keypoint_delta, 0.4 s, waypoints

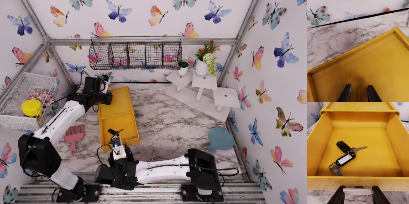R -153 702 278, -22 44 87, 97 -1 26, 37. L -252 657 564, 17 70 70, 97 1 -25, 21. Camera 893, 0 78 62, 100 0 0

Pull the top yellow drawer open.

R510501488505504499495503497 L497519496493515484501516482
